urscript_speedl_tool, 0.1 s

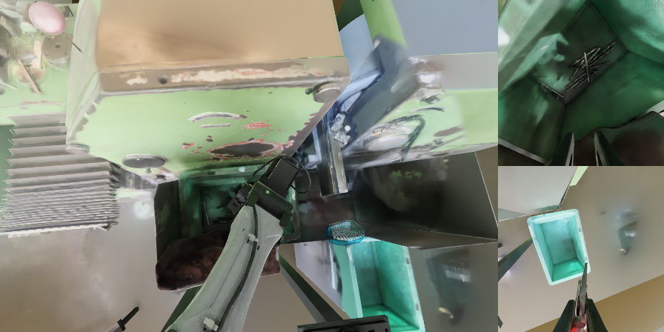R 506 429 -206, 29 95 14, 95 -27 -12, 12. L 33 599 -2, -4 100 -2, 79 2 -62, 22. Camera 859, 5 98 19, 100 -5 0

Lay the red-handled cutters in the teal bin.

speedl(in_tool([-0.095, -0.032, 0.216, 0.00, 0.03, -0.02]), a=5) # right
rq_move(254) # right
speedl(in_tool([-0.001, 0.001, 0.061, 0.02, 0.02, -0.04]), a=5) # left
rq_move(194) # left
